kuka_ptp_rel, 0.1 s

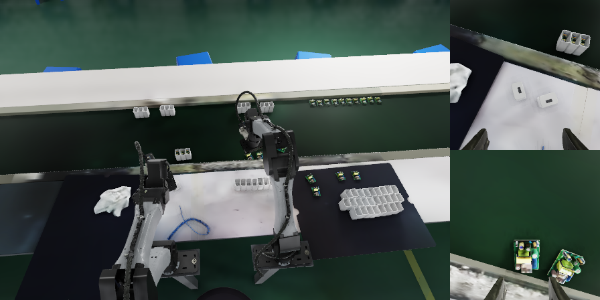R joints 6 134 100 -47 -2 -15, 474 -146 37, 15 5 -99, 36 -93 1, 40. L joints -2 55 34 -30 -14 -16, 269 232 178, 62 22 -75, 33 -94 -1, 66. Camera -157 8 984, 56 -3 -83, -7 -100 -1

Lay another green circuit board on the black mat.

R: PTP_REL {A1 -0.04, A2 0.88, A3 0.78, A4 -0.27, A5 0.04, A6 -0.01}
L: GRIP(67.0)
